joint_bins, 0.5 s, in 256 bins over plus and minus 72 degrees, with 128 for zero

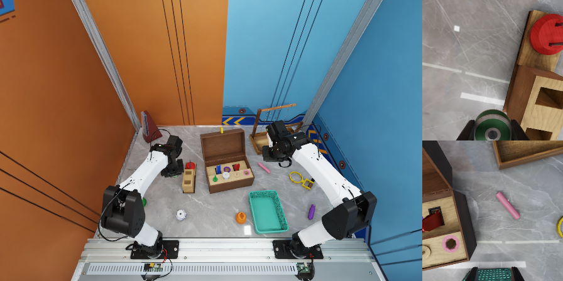R joints 20 88 89 -66 8 18, 340 -207 213, 42 -1 -91, -1 -100 0, 30. L joints -15 89 71 -61 -6 -25, 307 246 121, 20 5 -98, 21 -98 0, 33. Camera -127 59 879, 65 1 -76, 0 -100 -1

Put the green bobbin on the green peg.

128 128 128 128 128 128 82 104 139 150 121 142 183 0
